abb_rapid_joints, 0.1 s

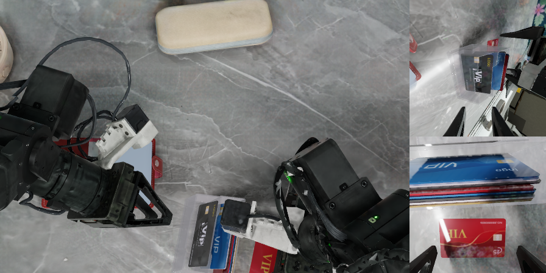R joints 31 95 54 -33 -11 -41, 266 -111 29, 11 30 -95, 96 -29 2, 95. L joints -21 114 78 -51 50 -5, 300 55 84, -24 -73 -64, -19 -61 77, 32. Camera 156 1 752, 34 -2 -94, -6 -100 0
T_ROB_R: MoveAbsJ [31.1,95.3,53.5,-32.6,-11.3,-41.1], vmax, fine, tool0;
T_ROB_R: g_MoveTo 95.0;
T_ROB_L: MoveAbsJ [-20.6,113.8,78.0,-50.9,50.1,-4.8], vmax, fine, tool0;
T_ROB_L: g_MoveTo 31.7;

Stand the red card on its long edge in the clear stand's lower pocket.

T_ROB_R: MoveAbsJ [31.3,97.1,51.4,-29.9,-11.4,-40.6], vmax, fine, tool0;
T_ROB_R: g_MoveTo 95.2;
T_ROB_L: g_MoveTo 32.3;
